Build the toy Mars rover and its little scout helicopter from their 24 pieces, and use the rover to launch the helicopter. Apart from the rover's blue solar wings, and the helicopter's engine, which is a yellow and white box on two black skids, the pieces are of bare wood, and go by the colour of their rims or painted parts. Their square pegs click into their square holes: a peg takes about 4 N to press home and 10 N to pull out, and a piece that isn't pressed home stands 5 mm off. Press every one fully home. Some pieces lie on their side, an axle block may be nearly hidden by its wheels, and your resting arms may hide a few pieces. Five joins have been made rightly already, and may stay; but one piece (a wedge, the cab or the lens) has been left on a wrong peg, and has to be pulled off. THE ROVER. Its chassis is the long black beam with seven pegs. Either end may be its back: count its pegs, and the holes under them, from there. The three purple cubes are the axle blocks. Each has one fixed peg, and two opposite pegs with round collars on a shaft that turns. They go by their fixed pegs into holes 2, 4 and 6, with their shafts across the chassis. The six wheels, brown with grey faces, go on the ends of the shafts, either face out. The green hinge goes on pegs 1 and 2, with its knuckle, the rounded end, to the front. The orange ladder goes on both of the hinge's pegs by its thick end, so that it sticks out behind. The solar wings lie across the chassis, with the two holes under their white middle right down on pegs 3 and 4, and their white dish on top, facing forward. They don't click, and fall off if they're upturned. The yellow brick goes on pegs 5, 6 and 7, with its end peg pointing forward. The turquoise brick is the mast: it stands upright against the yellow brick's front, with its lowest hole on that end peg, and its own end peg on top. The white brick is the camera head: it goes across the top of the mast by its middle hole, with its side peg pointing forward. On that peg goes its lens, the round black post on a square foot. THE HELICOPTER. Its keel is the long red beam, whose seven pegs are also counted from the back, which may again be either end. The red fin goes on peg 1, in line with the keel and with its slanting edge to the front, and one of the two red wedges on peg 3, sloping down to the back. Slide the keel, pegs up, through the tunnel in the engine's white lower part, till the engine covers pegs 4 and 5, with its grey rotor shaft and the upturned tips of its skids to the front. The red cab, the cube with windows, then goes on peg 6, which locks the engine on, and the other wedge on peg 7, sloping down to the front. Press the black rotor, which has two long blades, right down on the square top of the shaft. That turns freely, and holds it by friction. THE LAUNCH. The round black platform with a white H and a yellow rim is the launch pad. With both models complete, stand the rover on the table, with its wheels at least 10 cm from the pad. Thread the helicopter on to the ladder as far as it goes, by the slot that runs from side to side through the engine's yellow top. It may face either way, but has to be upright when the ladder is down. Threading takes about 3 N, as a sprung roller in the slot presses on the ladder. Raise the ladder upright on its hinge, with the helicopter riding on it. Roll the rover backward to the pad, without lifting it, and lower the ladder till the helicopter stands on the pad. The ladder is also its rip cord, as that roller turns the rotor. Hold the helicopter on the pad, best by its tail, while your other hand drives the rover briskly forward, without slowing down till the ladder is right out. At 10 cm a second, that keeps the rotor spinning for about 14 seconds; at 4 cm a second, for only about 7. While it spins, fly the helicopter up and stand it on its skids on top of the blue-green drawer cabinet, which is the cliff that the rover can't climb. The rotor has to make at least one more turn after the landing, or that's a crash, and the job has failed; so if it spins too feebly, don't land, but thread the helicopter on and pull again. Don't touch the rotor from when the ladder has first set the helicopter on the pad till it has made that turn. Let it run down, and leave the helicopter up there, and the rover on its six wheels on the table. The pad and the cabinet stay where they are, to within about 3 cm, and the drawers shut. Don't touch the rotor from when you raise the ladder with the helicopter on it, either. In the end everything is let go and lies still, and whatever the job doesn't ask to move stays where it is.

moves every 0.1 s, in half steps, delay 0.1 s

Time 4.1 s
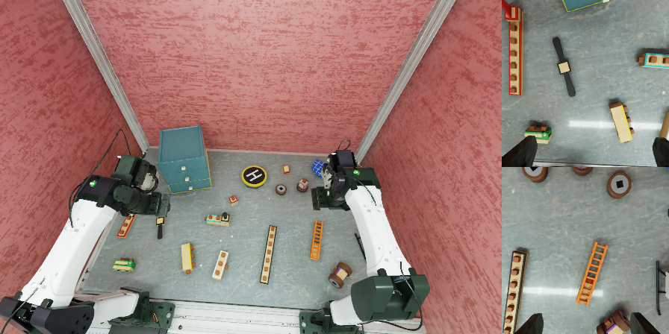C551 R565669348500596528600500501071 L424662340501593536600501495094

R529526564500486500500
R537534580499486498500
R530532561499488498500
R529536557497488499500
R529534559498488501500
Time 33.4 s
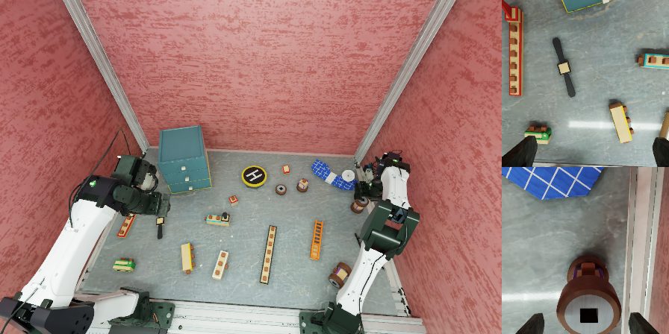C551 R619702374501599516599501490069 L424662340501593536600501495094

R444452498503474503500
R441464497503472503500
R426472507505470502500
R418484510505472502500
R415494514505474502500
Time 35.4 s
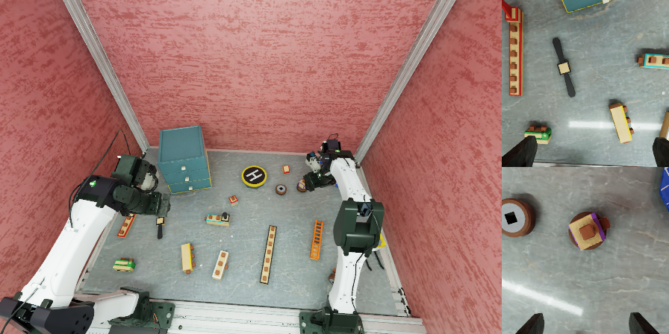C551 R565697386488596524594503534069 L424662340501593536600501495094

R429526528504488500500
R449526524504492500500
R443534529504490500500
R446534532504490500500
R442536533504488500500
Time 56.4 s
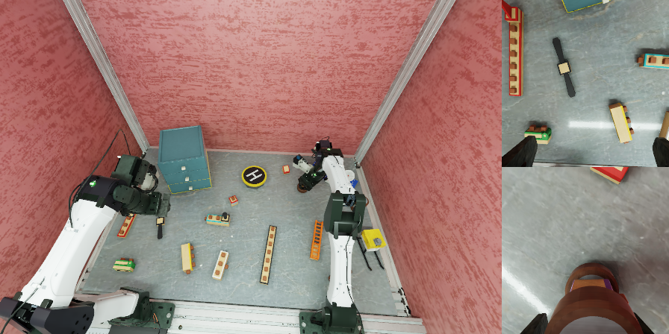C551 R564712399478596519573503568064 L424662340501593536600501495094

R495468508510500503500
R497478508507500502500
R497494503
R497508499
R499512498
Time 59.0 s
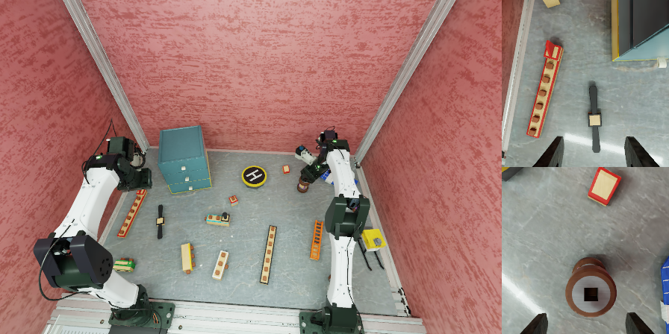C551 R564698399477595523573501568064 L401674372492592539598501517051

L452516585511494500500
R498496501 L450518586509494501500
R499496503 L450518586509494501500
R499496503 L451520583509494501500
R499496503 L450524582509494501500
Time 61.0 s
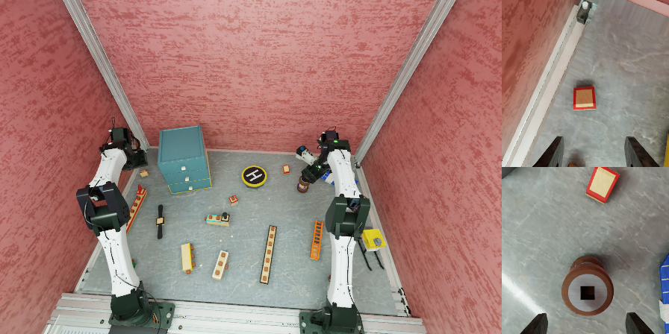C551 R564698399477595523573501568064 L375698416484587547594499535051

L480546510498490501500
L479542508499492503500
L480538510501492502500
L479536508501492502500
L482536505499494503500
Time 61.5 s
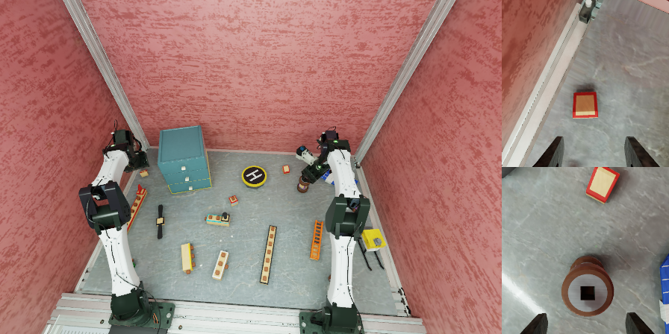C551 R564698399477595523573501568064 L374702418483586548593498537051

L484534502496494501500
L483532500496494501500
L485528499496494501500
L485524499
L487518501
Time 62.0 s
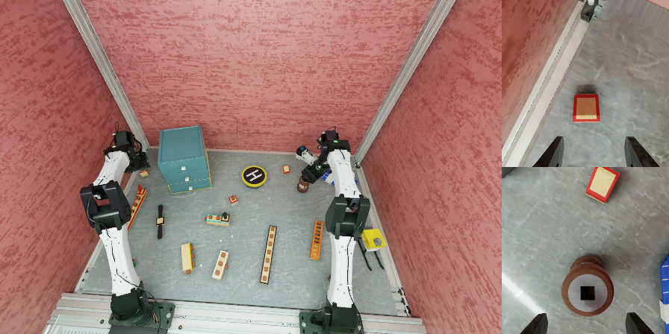C551 R564698399477595523573501568064 L373704418482587547592498538051

L490512502
L494504502
hold
L501494502
L501494502
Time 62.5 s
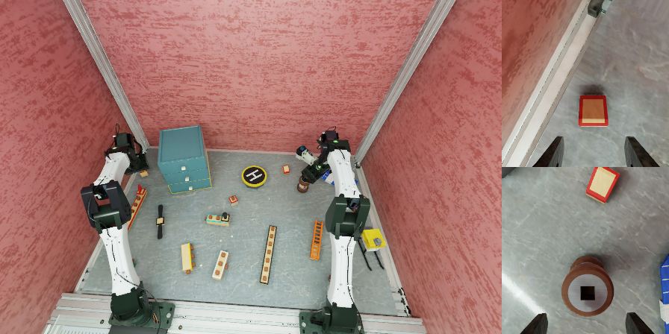C551 R564698399477595523573501568064 L372707418481587545592500540051

L501494502
L501494502
L501496502
L501496502
L501496502
L501496502
L501496502
L498514505
L495532510500498500500
L497532510
L495544510
L495540510
L494536513
L495524510
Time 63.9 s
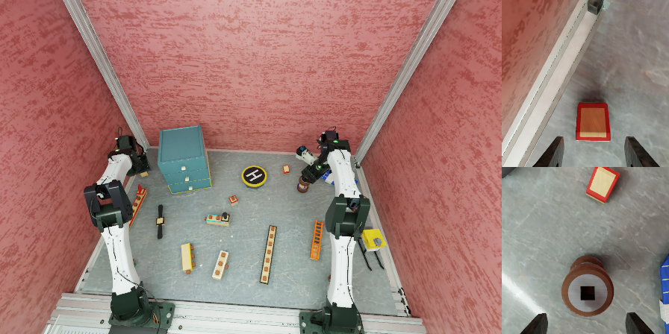C551 R564698399477595523573501568064 L371713420480587545591499541051

L495520508
L495518508
L495520508
L495524508
L494526507
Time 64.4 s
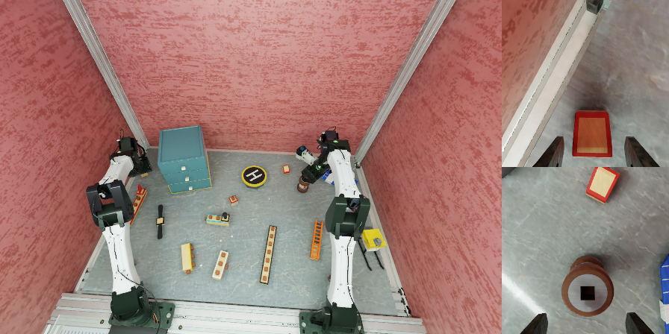C551 R564698399477595523573501568064 L371716421480587546591499541051

L494524507
L495518504
L495512504
L494508502
L496506501
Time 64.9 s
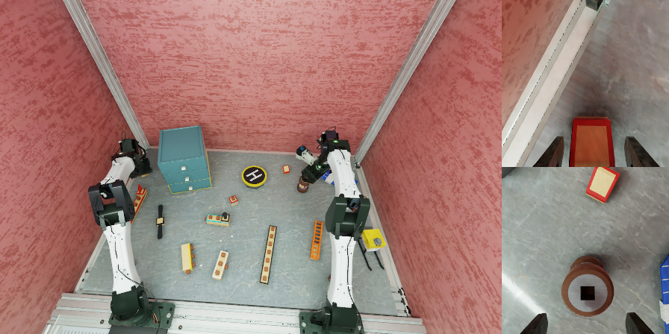C551 R564698399477595523573501568064 L370718422480587546591499541051

L496508500
L497510499
L497508499
L497506499
L499504498
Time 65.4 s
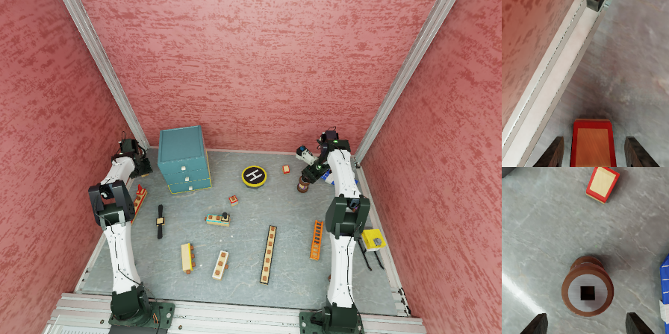C551 R564698399477595523573501568064 L370719422480587545591499541051

hold
hold
L500500500500500500460
L501502497500500500460
L501502497500500500470
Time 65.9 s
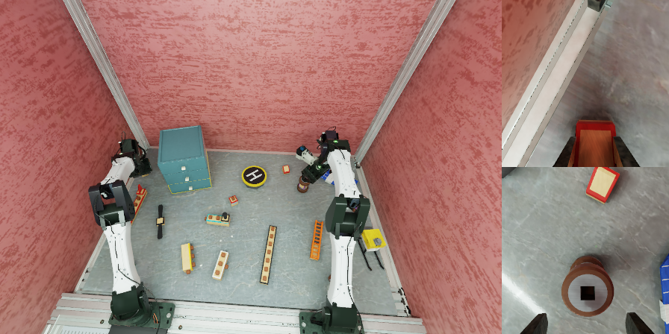C551 R564698399477595523573501568064 L370719423480587546591500541030

L501502497500500500471
L501502497500500500471
L500502496
L502502495
L502502495
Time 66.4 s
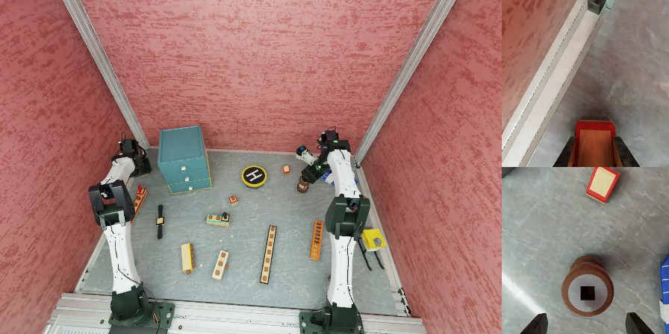C551 R564698399477595523573501568064 L370719423480586547591499541030

L502502495
L502502495
L502502495
L502502495
L502502495
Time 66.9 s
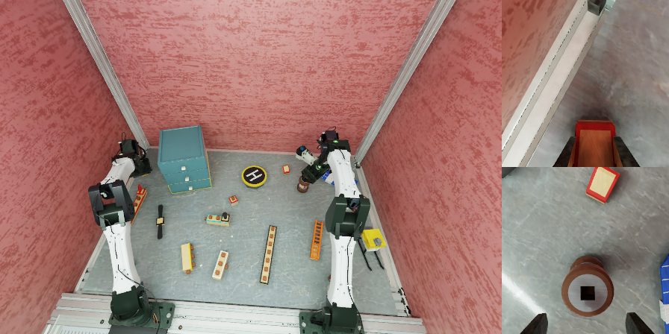C551 R564698399477595523573501568064 L370719423479586547591499541030

L502502495
L502502495
L502502495
L502502495
L502502495
L502480495
L502458495
L504416481497510499490
L503374473501518502490
L503352452508528503490
L500362472517524504490
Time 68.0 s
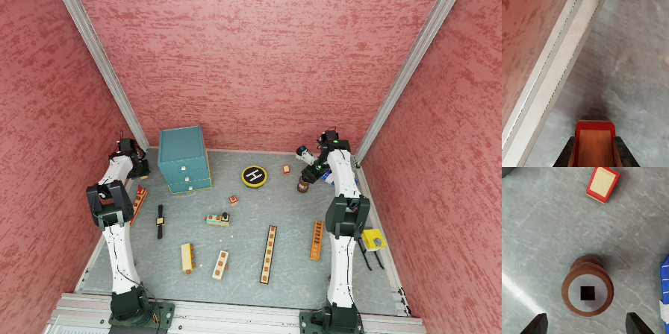C551 R564698399477595523573501568064 L370714416483590540593501537030

L504370455519528504490
L508410454519530504490
L514442437514532503490
L510446443517530504490
L506444455522530507490
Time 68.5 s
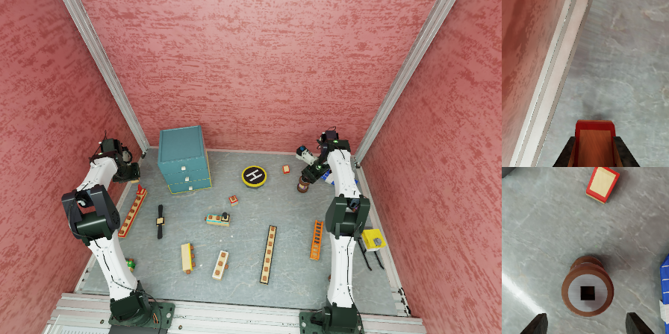C551 R564698399477595523573501568064 L372703399489591540596500526031

L504446460526530507490
L506454459526530507490
L502454489526524505490
L501464491526526505490
L501476487526528507490
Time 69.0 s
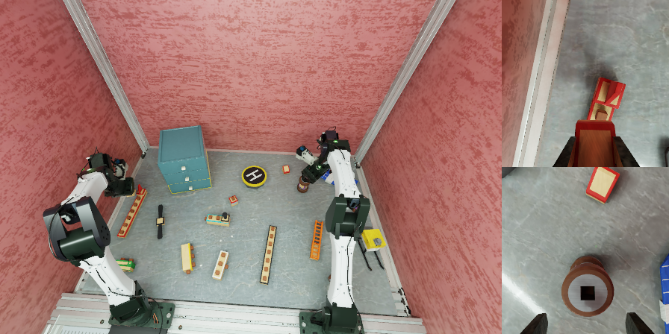C551 R564698399477595523573501568064 L373702383495591541599499515031

L505488468522528507490
L501476485522524507490
L499474509526524507490
L497478520526524507490
L498488518524524506490
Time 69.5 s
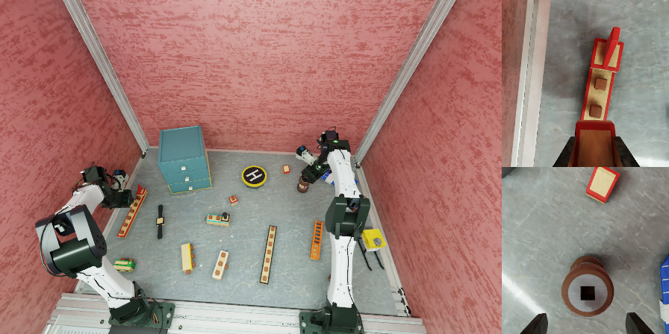C551 R564698399477595523573501568064 L374707372500591542600498504031

L496486519522522507490
L496480523524520506490
L496474527524518508490
L496472527524516506490
L494470528524516506490
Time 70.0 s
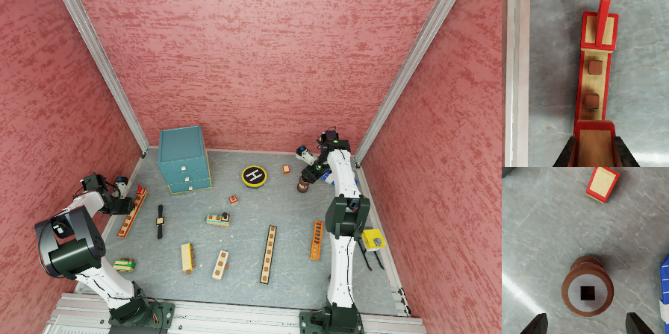C551 R564698399477595523573501568064 L375712368504590543600497496031

L494472528522514507490
L495474526522514507490
L497472527519512505490
L497472527517510504490
L496472527516508502490
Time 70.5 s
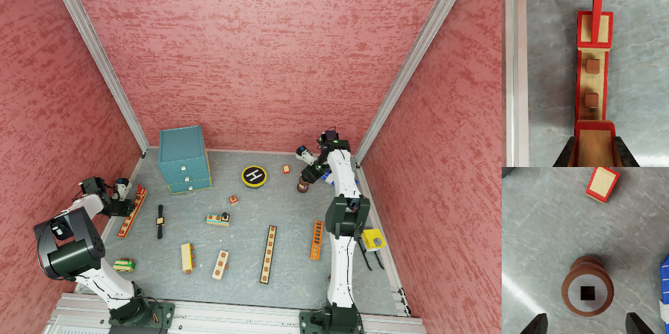C551 R564698399477595523573501568064 L375713368505589545600499492031

L496472527516508502490
L496472527516506502490
L497472527516506502490
L497474525514506503490
L495476521512504504490
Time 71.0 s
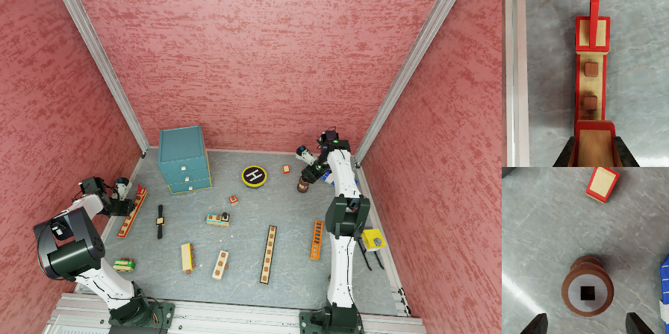C551 R564698399477595523573501568064 L375712369506588548599499490031

L496480517510502503490
L494482513506500504490
L495488508
L496492506
L497496503
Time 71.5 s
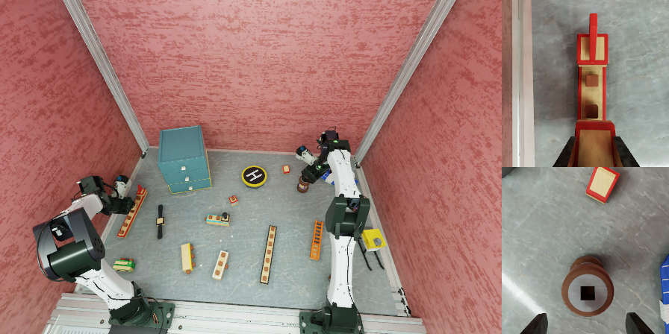C551 R564698399477595523573501568064 L375710371506586551599500489031

hold
hold
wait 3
L500504506
L501506513499500498490
L502508516
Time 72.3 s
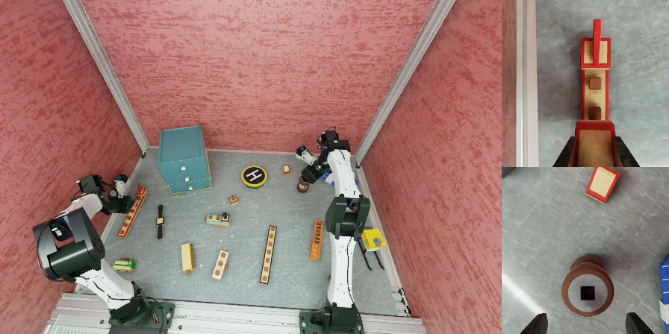C551 R564698399477595523573501568064 L374709371505585552599501489031

L505514518
L508526516496500495490
L511532517493500494490
L510536513493500494490
L508532510494500496490
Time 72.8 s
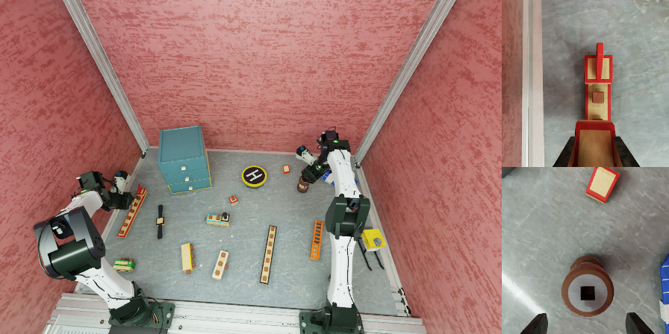C551 R564698399477595523573501568064 L374707375504584554599502489031

L506528504494500496490
L503526503494500496490
L503526501494500496490
L504530499494498496490
L505530496494498496490
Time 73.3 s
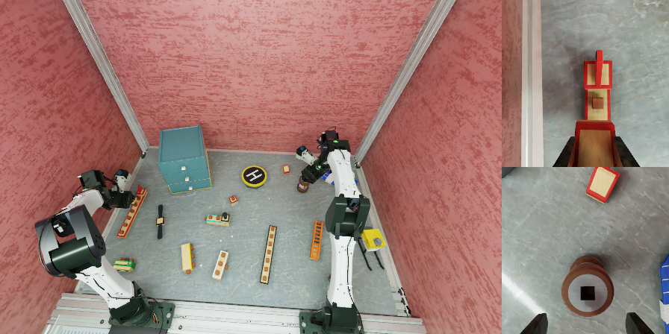C551 R564698399477595523573501568064 L374708376505584554599502488031

L505526496494500496490
L505518496
L505512496
L503506497
L503504497
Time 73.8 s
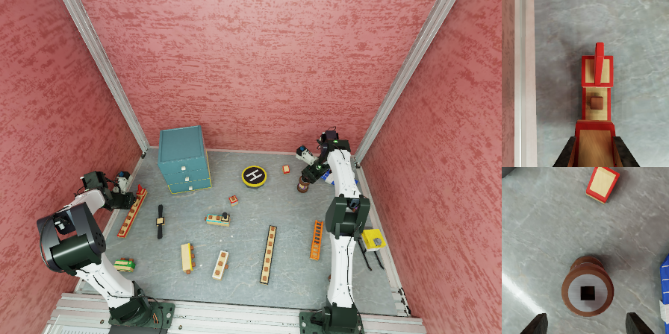C551 R564698399477595523573501568064 L374710376506585552599500489031

L503504497
L503504497
L503504497
L503504497
L503502497
L502502499
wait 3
L503502501
L503504501
L500504500
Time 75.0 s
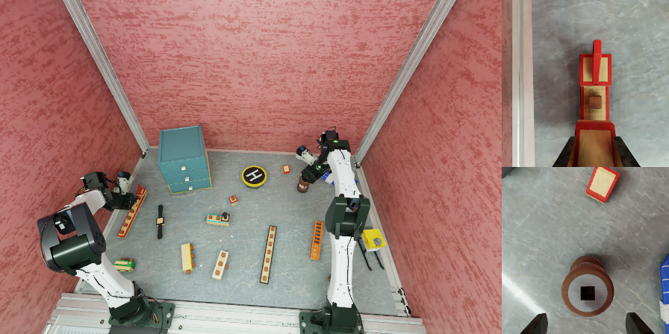C551 R564698399477595523573501568064 L375711376506586552599500488031

hold
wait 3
L497506499
L497508497
L497508497
L497504499
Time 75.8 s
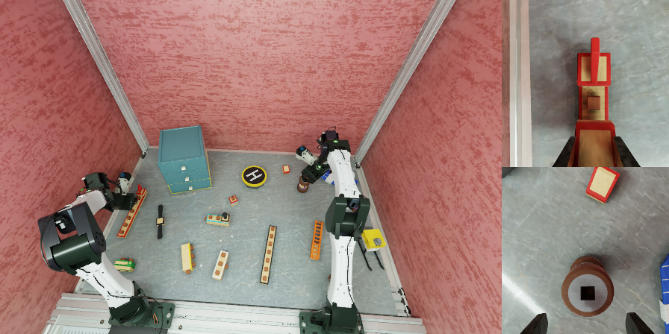C551 R564698399477595523573501568064 L375712376506586551599500488031

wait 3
L498500501
L498502501
L498504501
L500504500
L500506500
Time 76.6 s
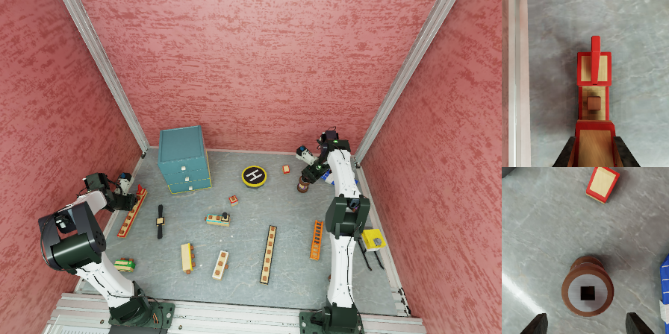C551 R564698399477595523573501568064 L375713376506585552599500488031

L501506497
L501506497
L503506497
L503506497
L502506495
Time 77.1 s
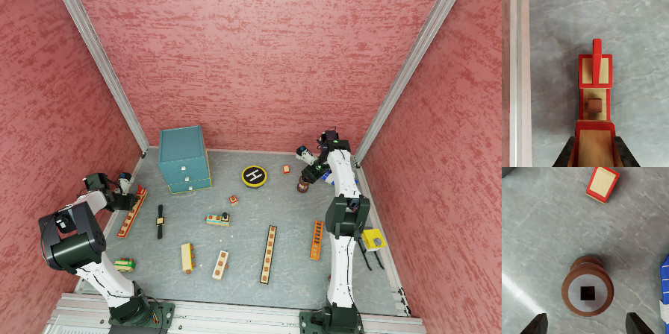C551 R564698399477595523573501568064 L375713377506585552599501488031

L502506495
L502506495
L502506495
L502506495
L502506495
L502506495
L502506495
L502506495
L502500495
L500494496
L500494496
L500494496
L500496496
L500498496
L500500496
L499502498
L499504498
L499506498
L500508496
L500508496
L500508496
L500508496
L500508496
L500508496
L500508496
L500508496
L500508496
L500506496
L500508496
L500506496
L500506496
L502500493
L503494492
L503492492
L502492495
L502494495
L502496495
L502498495
L502500495
L502502495
L502506495
L502506495
L502506495
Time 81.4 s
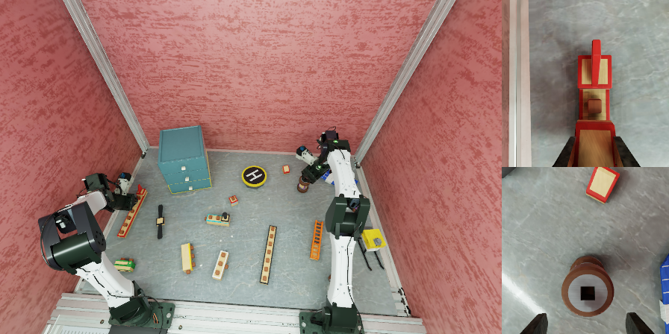C551 R564698399477595523573501568064 L375713377507585553599500488031

L502506493
L502506493
L502506493
L502506495
L502506495
L502506495
L502506495
L502506495
L502506493
L502506493
L502506495
L506524483489496500490
L510542470484496498490
L513566452472496494490
L518582437464494490490
L521590432460494490490
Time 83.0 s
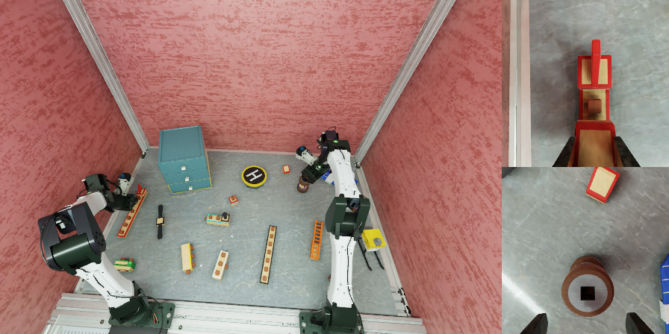C551 R564698399477595523573501568064 L375713377507584554599500488031

L521590434460494490490
L521588434461494489490
L512552459477496496490
L503516486494498500490
L505522485491498499490
L504526483489496498490
L505526485489496498490
L504524483490496497490
L504524483490498497490
L504524483489498498490
L507526484489498498490
L505524485489496498490
L505524485489496498490
L504524483489496498490
L504524483489498498490
L504524483489498498490
L504526483489498498490
L504506494493498498490
L504488500496498500490
L504484500
L502480499
L498478501
L497474503
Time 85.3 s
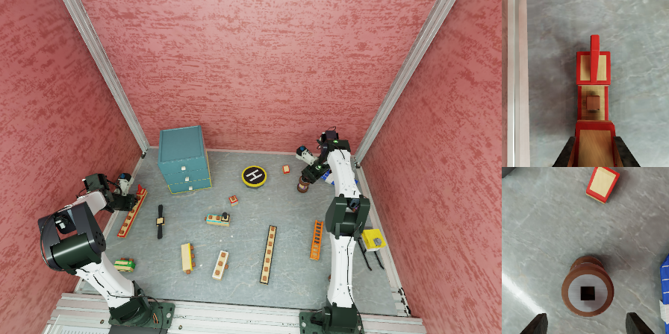C551 R564698399477595523573501568064 L375713375507586550599498488031

L492464507506498504490
L489460504508498505490
L489460500508498505490
L492460495508500505490
L491458488508500505490
L490458487508500505490
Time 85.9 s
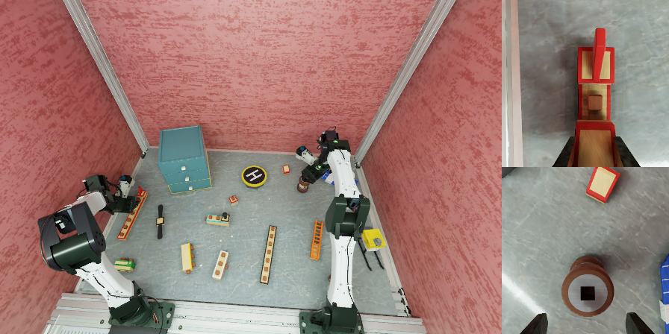C551 R564698399477595523573501568064 L376714373508587548599497488031

L491458488509500507490
L492460495509500507490
L490458502511500506490
L490460508511500506490
L490458508511500506490
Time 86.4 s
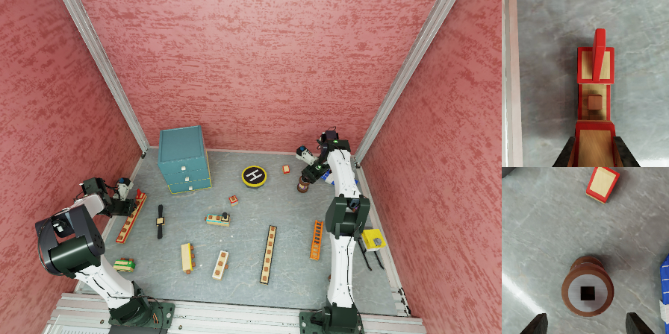C551 R564698399477595523573501568064 L376714370509587548599496488031

L491458510512498508490
L491458510512498508490
L491462510509500507490
L488462518512500508490
L489468521511500506490
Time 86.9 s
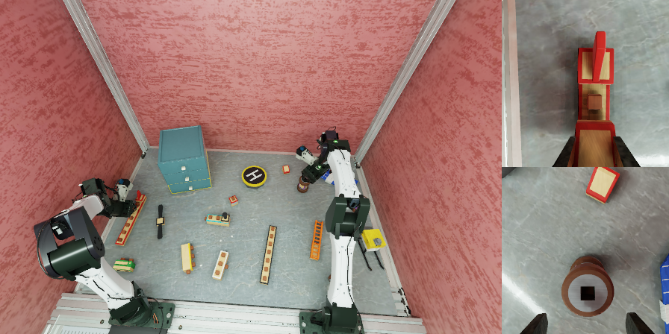C551 R564698399477595523573501568064 L376713368509588547599496489031

L489472521511500506490
L491478521510500505490
L490482519508500505490
L493486516508500503490
L495492510
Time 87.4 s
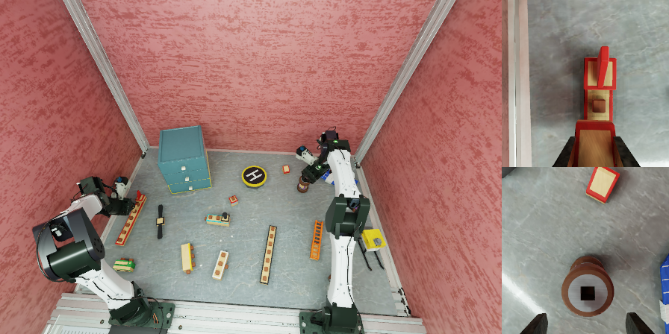C551 R564698399477595523573501568064 L375710369507586550599499489031

L500496506
hold
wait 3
L505504496
L508508493497500499490
L513512489496500500490
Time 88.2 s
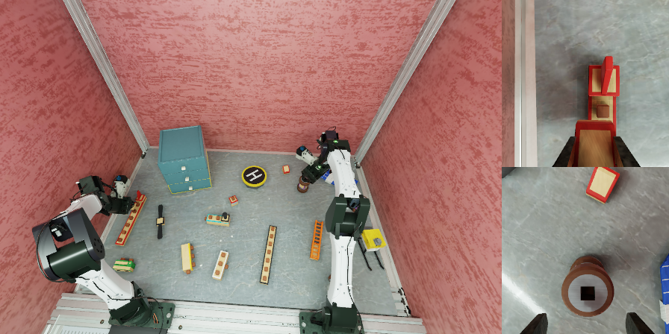C551 R564698399477595523573501568064 L374709371506585552599500489031

L516518485494500500490
L516522481491500499490
L516524481493500498490
L512524482493500498490
L511522483493500498490
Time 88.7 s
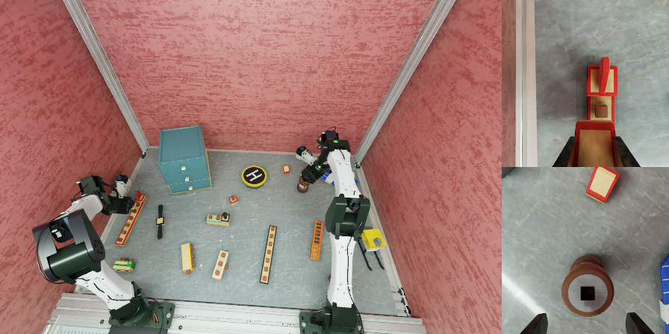C551 R564698399477595523573501568064 L375709370505585552599501489031

L509518486493500498490
L509518486493500498490
L509518486495500498490
L510518487495500498490
L507512491
L501504497
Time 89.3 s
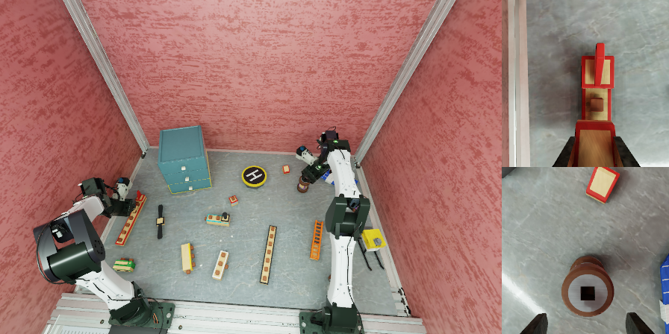C551 R564698399477595523573501568064 L376711369505587550599500489031

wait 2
L499502496
L497504493
L498506494
L499504496
hold
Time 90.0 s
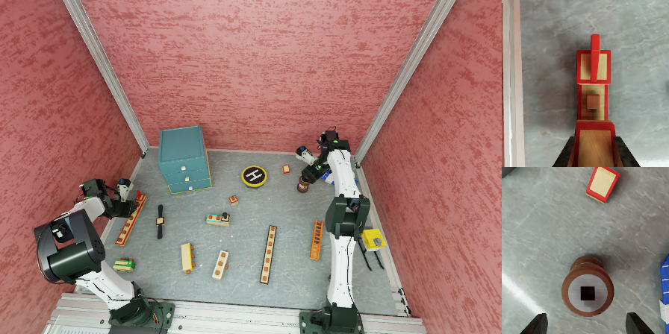C551 R564698399477595523573501568064 L377712368506587549599500489031

hold
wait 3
L501500502
L500502500
hold
hold
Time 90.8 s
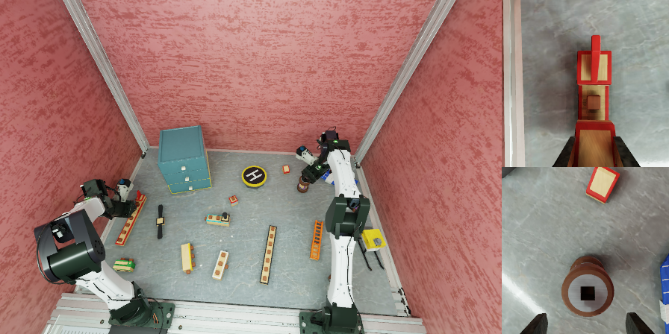C551 R564698399477595523573501568064 L377713368506587549599500488031

hold
hold
L500504500
L502506499
L502506499
L500504500
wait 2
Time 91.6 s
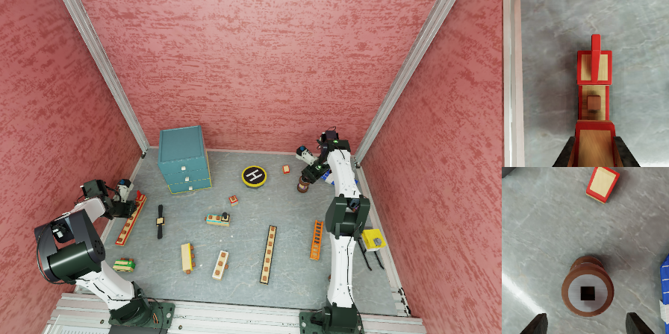C551 R564698399477595523573501568064 L377713368505586550599501488031

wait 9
L502504499
L501506497
L501506497
L501506497
L501506497
L501506497
L501506497
L501506497
L502506499
L502504499
hold
hold
L504520488494498496490
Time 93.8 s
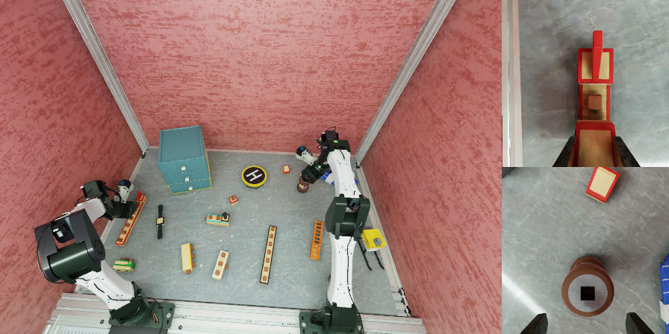C551 R564698399477595523573501568064 L377714367506587550599500488031

L510542475487498494490
L515560460477498492490
L518570448469496491490
L521570443466496490490
L519568443467496491490
L515566445469496491490
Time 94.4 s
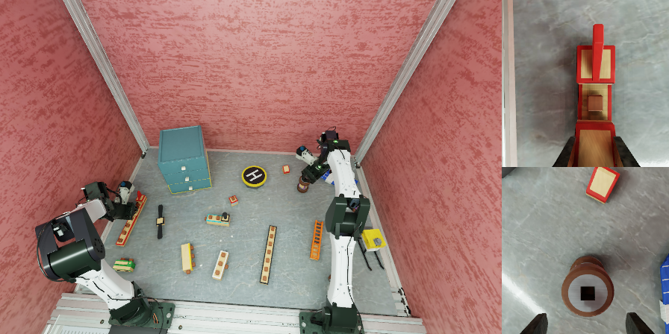C551 R564698399477595523573501568064 L377716367506587550599499488031

L507536469483496496490
L500506496497498499490
L502508495
L503510492495498498490
L503510492495498498490
L503510492495498498490
L503510492495498498490
L503510492495498498490
L503510492495498498490
L503510492
L503510492
L502510493
L501510491
L501510491
L503510492
L501504497497500499515
L500498500500500500515
L498498501500500500513
L495482508506500504500
L490470519511502506500
L488468520514502508500
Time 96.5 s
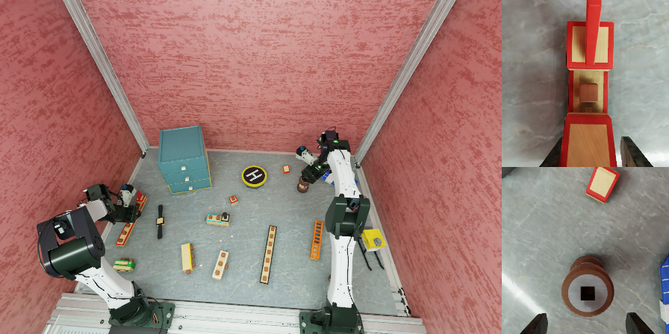C551 R564698399477595523573501568064 L378719365509589545599495489044

L488468520514502508500
L488468520514502508500
L490468519512502508500
L490470519511502506500
L491472516511502506500
L493476516508502505500
L494484511506502504500
L497492508
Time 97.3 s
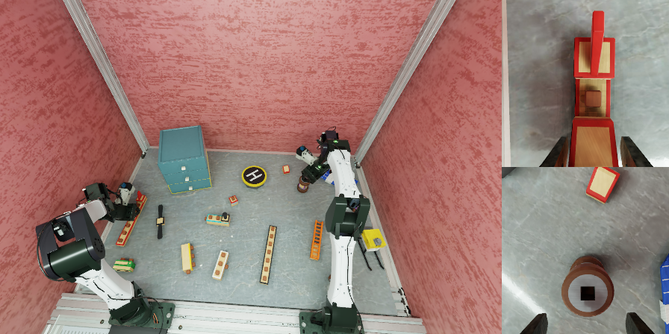C551 R564698399477595523573501568064 L377717366507587548599498489044

L498494505
L498496505
L497496503
L499498503
hold
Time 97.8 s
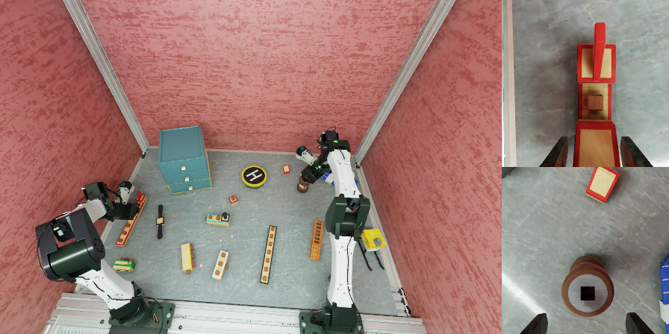C551 R564698399477595523573501568064 L377715367506587549599499488044

hold
L501504497
L501504497
L501504497
L501504497
L501504497
L501504497
L501484491499498498505
L500466483499500498505
L499448477
L498434477
